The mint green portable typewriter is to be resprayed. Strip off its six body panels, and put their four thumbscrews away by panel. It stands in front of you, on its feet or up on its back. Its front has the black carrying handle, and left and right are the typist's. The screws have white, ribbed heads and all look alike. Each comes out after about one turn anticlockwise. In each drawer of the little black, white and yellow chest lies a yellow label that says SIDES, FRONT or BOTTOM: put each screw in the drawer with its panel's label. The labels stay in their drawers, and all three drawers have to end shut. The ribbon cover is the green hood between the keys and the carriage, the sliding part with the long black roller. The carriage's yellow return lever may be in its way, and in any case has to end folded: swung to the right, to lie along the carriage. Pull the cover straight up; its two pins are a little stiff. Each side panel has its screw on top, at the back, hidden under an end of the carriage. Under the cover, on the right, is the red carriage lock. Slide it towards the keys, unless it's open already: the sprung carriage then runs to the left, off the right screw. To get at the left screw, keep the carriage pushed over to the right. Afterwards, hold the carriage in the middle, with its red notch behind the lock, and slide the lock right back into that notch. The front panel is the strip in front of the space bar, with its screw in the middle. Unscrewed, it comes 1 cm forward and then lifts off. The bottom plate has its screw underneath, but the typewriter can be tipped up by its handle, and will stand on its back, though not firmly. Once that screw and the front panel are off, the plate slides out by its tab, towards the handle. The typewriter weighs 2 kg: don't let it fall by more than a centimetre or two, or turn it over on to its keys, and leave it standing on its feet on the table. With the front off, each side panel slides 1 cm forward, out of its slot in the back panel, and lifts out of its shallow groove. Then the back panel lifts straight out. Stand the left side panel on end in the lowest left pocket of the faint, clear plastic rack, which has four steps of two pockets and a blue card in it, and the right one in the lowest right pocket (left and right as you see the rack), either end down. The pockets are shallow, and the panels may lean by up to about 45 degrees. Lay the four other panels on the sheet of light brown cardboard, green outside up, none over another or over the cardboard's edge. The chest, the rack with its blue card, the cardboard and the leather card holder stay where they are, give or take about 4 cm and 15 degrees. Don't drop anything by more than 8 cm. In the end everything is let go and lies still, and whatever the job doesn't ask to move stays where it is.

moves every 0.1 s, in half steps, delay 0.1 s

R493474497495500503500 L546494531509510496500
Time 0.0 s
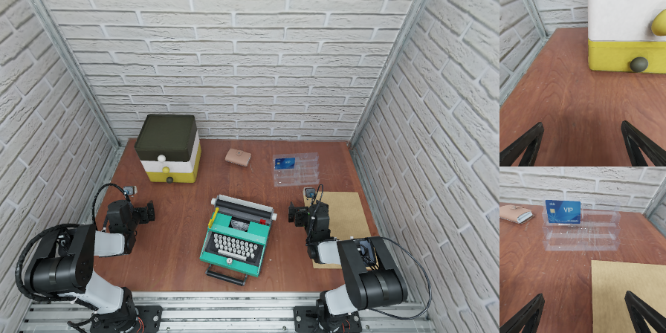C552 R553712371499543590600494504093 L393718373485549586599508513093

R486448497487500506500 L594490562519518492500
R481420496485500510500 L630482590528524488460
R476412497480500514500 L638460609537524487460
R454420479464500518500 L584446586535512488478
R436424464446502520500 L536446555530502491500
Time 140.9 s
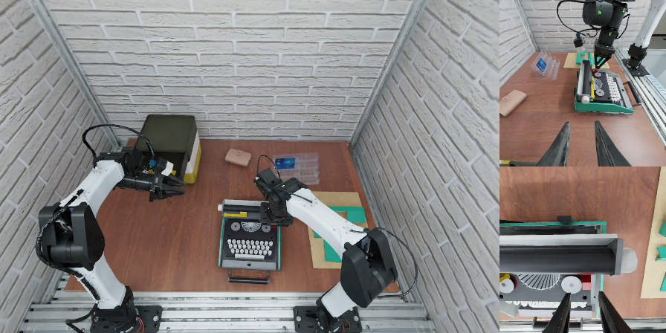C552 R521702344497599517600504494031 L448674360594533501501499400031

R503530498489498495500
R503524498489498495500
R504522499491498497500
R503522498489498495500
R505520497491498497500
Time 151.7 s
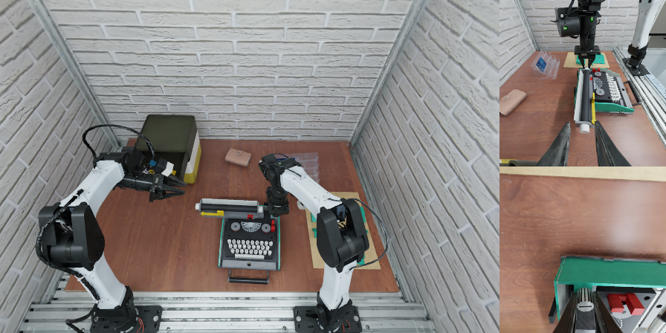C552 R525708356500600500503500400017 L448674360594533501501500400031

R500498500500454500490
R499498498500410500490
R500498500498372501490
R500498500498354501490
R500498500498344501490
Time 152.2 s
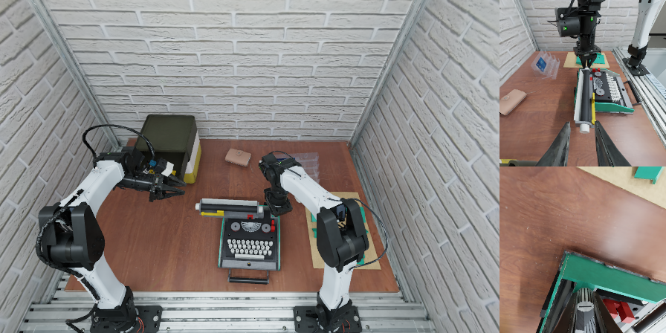C552 R525708356500600500541499409017 L448674360594533501501500400031

R499498498498340501490
R500496500500336500490
R500496500500336500490
R501496497500334500490
R502498499500334500490
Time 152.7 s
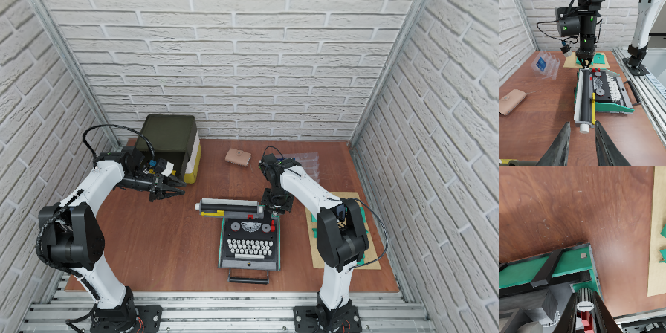C552 R524708356500600500598500480017 L448674360594533501501500400031

R502498499500334500490
R502498499500334500490
R502498499500334500490
R502498499500334500490
R502498499500334500490
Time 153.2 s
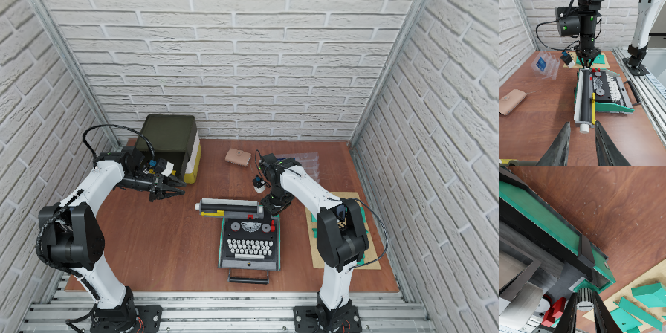C552 R524708356500600499571500571017 L448674360594533501501500400031

R502498499500334500490
R502498499500334500490
R502498499500334500490
R502498499500380500490
R501498502501424502490
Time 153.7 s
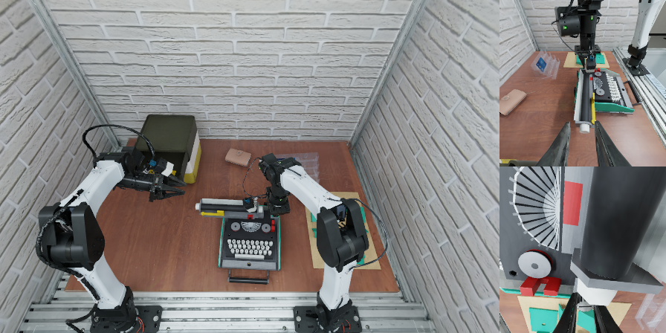C552 R524707356500600499482501598017 L448674360594533501501500400031

R501498502501462502490
R500498500501480502490
R500498500501490502515
R500498500501496502515
R500498500501498502512
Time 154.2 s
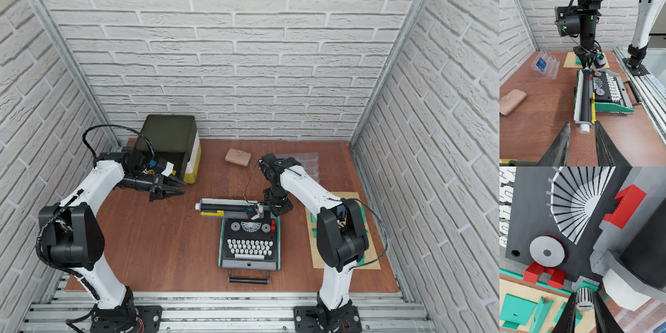C552 R524707356501600500458501591024 L448674360594533501501500400031

hold
hold
hold
R497500499499548503500
R496498498501592502500
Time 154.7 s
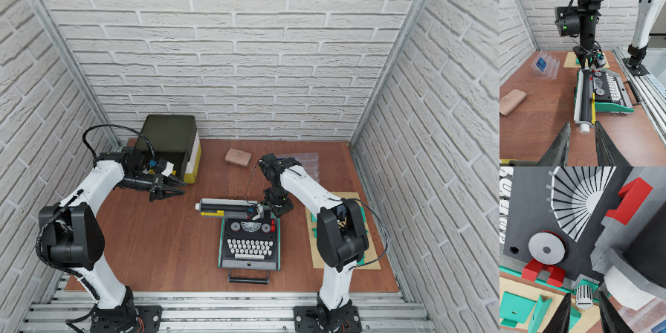C552 R525707356502600500458501591030 L448674360594533501501500400031

R496498498501630502500
R496498498501650502500
R496498498501660502500
R496498498501664502500
R496498498501668502500
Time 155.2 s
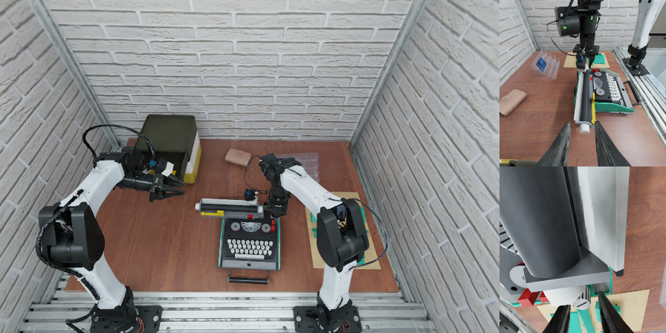C552 R525707356502600500530499595030 L448674360594533501501500400031

R495498496501668502500
R495498496501670502500
R495498496501670502500
R498498497501670502500
R498498497501668502500
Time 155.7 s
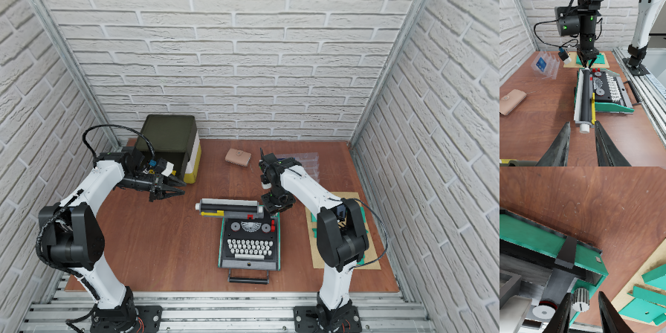C552 R525707357501600500596499528030 L448674360594533501501500400031

R499498498503668501500
R497498499503668501500
R497498499502670499500
R498496501502670499500
R498496501502626499500
